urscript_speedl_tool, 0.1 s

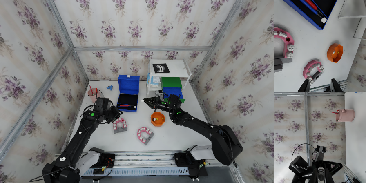R 64 613 427, -92 5 39, 4 100 -4, 10. L -110 683 359, 51 74 43, 65 -66 37, 31. Camera 882, 1 77 63, 100 -1 0

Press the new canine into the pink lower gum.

speedl(in_tool([-0.001, -0.002, -0.004, -0.02, 0.03, -0.01]), a=5) # right
rq_move(242) # right
speedl(in_tool([-0.024, 0.136, 0.018, -1.00, -0.17, -0.10]), a=5) # left
rq_move(170) # left
